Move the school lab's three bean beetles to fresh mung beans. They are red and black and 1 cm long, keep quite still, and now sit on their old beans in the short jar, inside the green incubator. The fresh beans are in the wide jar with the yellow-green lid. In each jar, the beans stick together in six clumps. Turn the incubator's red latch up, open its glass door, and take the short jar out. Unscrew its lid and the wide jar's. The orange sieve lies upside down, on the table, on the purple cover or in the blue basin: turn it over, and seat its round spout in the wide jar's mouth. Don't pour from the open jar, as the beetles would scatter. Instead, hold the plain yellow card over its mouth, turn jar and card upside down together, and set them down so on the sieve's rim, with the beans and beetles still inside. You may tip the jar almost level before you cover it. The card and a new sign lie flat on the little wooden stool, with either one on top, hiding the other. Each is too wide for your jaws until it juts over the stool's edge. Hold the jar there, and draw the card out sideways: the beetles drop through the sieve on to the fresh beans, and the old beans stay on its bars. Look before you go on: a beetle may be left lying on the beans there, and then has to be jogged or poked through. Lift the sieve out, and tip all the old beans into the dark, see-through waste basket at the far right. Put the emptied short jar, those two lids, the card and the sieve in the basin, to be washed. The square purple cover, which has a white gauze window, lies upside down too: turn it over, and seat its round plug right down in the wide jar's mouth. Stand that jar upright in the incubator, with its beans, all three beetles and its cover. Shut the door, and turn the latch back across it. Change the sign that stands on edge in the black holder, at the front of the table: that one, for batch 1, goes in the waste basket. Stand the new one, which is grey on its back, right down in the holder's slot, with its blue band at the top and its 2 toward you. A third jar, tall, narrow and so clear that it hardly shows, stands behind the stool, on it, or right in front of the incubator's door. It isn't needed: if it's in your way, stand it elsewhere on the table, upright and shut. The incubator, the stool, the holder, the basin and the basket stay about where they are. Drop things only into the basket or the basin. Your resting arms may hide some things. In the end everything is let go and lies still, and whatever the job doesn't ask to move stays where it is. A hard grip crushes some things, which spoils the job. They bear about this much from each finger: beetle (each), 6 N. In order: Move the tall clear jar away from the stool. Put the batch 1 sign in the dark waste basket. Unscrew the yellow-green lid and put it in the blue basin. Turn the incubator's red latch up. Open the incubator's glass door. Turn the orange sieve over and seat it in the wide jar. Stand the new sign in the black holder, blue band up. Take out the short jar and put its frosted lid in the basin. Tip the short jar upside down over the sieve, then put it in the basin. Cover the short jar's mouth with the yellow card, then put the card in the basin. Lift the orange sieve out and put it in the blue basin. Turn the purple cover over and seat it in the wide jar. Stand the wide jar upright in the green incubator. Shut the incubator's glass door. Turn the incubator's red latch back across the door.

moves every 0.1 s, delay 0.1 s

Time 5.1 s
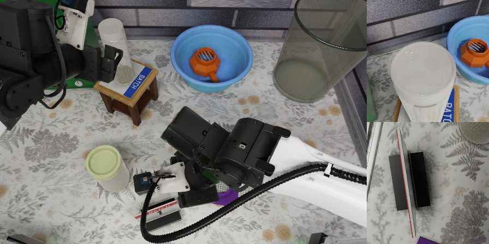C561 R497639287462592498477493597051 L458601354530550581594500465089

R493502482493490495500
R493504485494492496500
R493503487495493497500
R493501489496495498500
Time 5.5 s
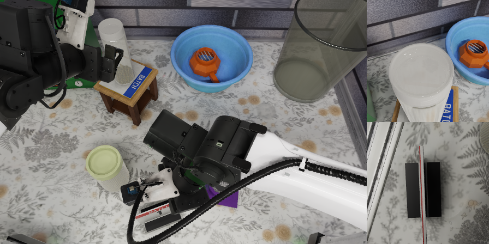C561 R494640284466594491469498595051 L458601354531550581593500464089

R496502490497496498500 L498501499
R497503493498498498500 L497502499499499500500
R498505494 L496503498
R498506496 L496503498498498500500
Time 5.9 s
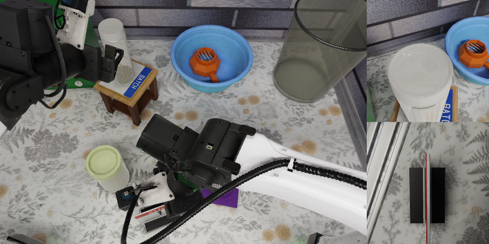C561 R492641282467594489466499594051 L459601354531550581593500464089

R499505497 L496503497
R500505496 L496503497
R502505496 L496503497
R502504495498500498500 L496503497
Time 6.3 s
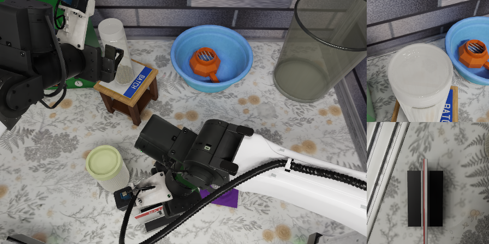C561 R491642283466594489466498594051 L459601354531550581593500464089

R503505495498500498500 L496503497
R503505495498500498500 L496503498
R503504496498500498500 L497502498
R502502497 L497501498
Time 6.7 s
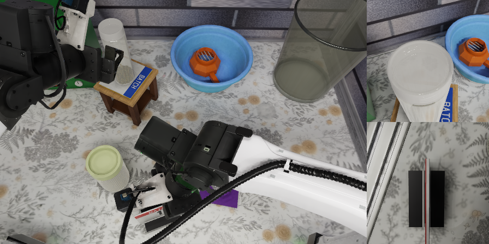C561 R491642282467594489466499594051 L458602353531551580593500464089

R502501497 L498500499
R502501497
R502501498 L498499500
R502501498 L498499500
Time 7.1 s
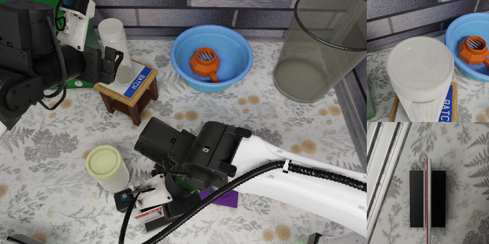C561 R491643282467594489466499594051 L458602353531552580594499465089

R501500499
R501500499
hold
hold
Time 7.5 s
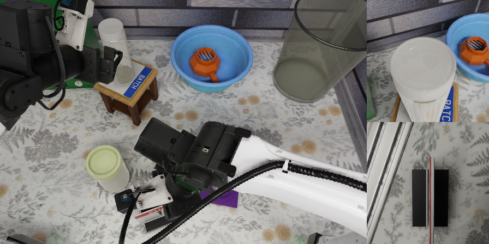C561 R492643281468594488466500594051 L458602353530551580594499465089

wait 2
R496503502 L501503505501500500500
R493507503501500502500 L501504510
R490516504 L501509518
R488522505501501503500 L502515526501500500500
R487524504502501502500 L506520530
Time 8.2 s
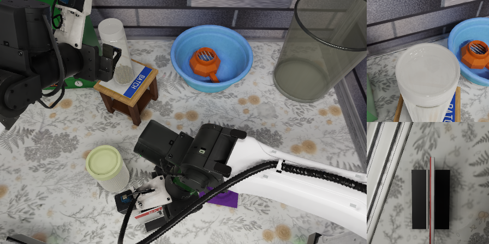C561 R492646281469594487466501594051 L457601355530550582594499466089

R487521504502501503500 L509520529
R487513504503501503500 L509513522
R489509504503501503500 L508509519
R490507504503501503500 L508506517
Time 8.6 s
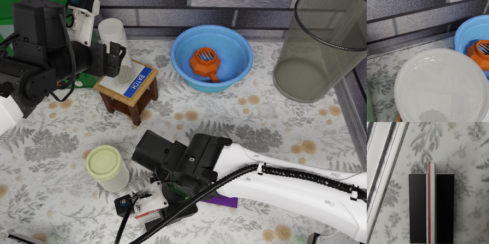C561 R490653281469594487466502594051 L458607361528551581594499467089

R492508504503501502500 L508505517
R494508504 L508506516
R494506504 L507504514
R496505503502500501500 L508503512
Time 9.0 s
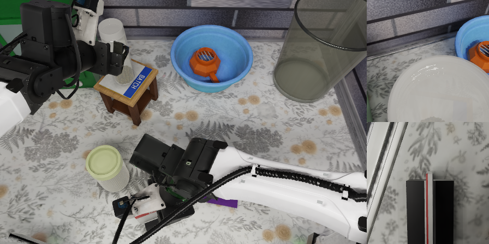C561 R489655281468594487467502594051 L459610364528551581594499467089

R496505502 L509503510
R497505501501499501500 L511505509500502500500
R497504501 L510505508
R497502502 L509505507
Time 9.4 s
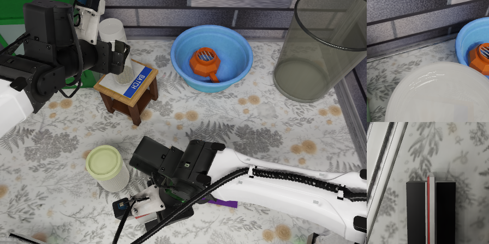C561 R488657280469594487467502594051 L459610365529551581594499467089

R497501502 L508503506
R497500502 L508502506
R497500502 L508502506
R498500502 L508502505
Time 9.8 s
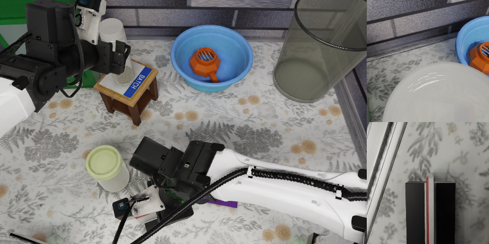C561 R488657281468594487467502594051 L459611366529551581594499467089

L507503504
L505501502
L502499502
L501498501
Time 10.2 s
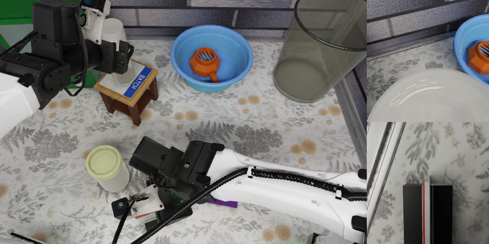C561 R487657281467594487466501594051 L461612367529552580594499466089

hold
hold
hold
hold
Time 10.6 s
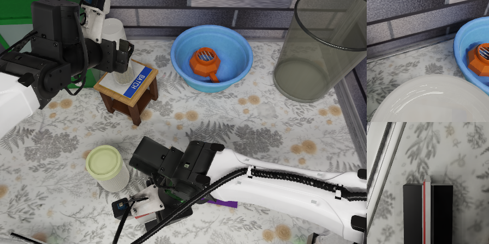C561 R488657281467594487466501594051 L461611367529551581594499466089

R500500500500500499460 L500501500500500501460
R500500500500500499460 L500501500500500501460
R500500500500500499468 L500501500500500501460
R500498500501500500489 L499501500500500500476
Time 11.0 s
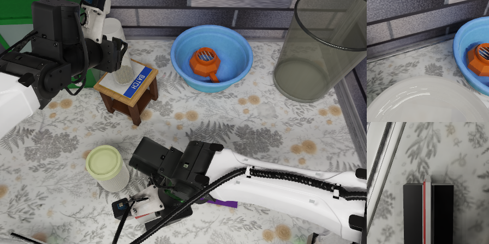C561 R488658281468594487466501594008 L461611367530551581594500466055

R500497500 L499501500500500500477
R500497500 L499501500500500500477
R500498500
R500497500
R500498500
R500497501
R500498501 L499502499
R501497500 L499497498
R501497500 L499492498
R502490500 L491481493500498499490
R502482500 L483470487501496497490
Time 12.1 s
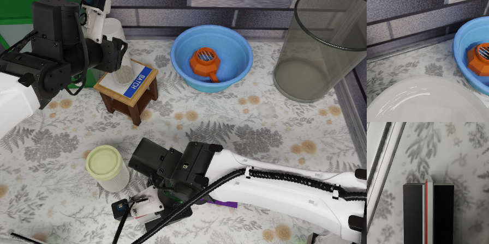C561 R488658281468594487466501594004 L461611367530551581594500466054

R504473502 L471472481501494496490
R504466503502501501498 L461476475501491495490
R505467503 L464483475501492495490
R514467510505502501498 L466494472499492495490
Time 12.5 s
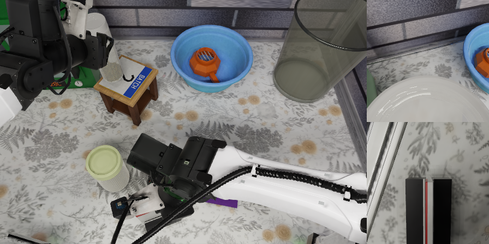C561 R489652281470595489466500594004 L453605364525549583596499472054

R522468516508503501498 L467501472498492495490
R524469517509502501498 L468502473498492495490
R529471522512504500498 L468500472499491496490
R533476524513504499498 L470498471499491496490
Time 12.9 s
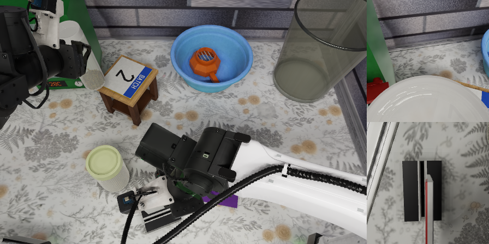C561 R494644284470595496467494594004 L442605357518549585598496481054

R538479525514505498498 L470501470499490496490
R530486519510504498498 L477501476499492496490
R532488518510503498498 L478505475498490497490
R532487520511503498498 L476507473497488498490
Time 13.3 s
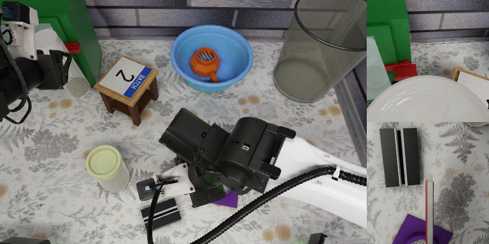C561 R503637290471595510471482594004 L433605350512548587599494490054

R537484523513504498498 L470511467497485498490
R528485518510504499498 L474507473497487499490
R528485518511503499498 L475508472497487499490
R530486520511503498498 L477510471497486499490
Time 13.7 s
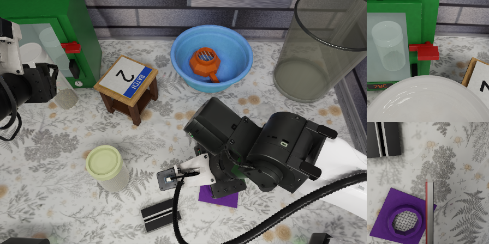C561 R512632296472594521475472593004 L427607343503550587600493500054

R536483524513504499498 L473516465496484499490
R528485519510503499498 L478512471497487499490
R527484519511503500498 L477511472497486499490
R526484521512503499498 L477514471497486499490
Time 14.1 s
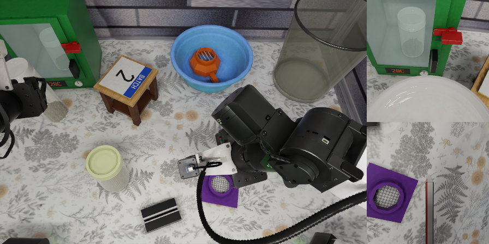C561 R521626302474591532478462590004 L421610336493551586599493511054

R531480525514504500498 L475519465497484499490
R523483520512503500498 L480515471497487499490
R523482521513503501498 L481513472498487499490
R523481524513503501498 L480515472498487499490
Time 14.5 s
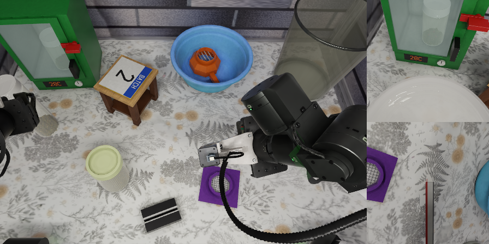C561 R530621307476587543481453586004 L416613328484552584597493522054

R528477530516504501498 L477520467497485500490
R521479525514503502498 L481516472497487500490
R519477526515503502498 L481514475498488500490
R520476528515504501498 L479516476498489500490
